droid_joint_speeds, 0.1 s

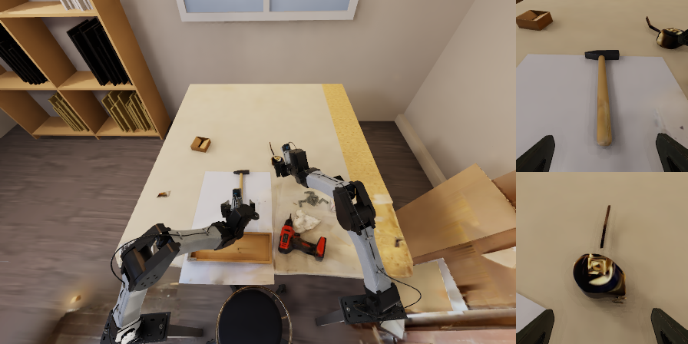R joints 19 142 107 0 1 1, 627 -183 53, 79 25 -56, 31 -95 0, 92. L joints -53 126 75 16 -44 -26, 415 43 66, 91 -5 -42, -6 -100 1, 92. Camera -53 -19 860, 62 -3 -78, -7 -100 -2

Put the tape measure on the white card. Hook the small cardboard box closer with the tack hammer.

[0.00, -0.01, 0.00, -0.01, -0.02, -0.02, 0.00, 0.00, 0.00, 0.00, 0.00, 0.00, 0.00, 0.00]
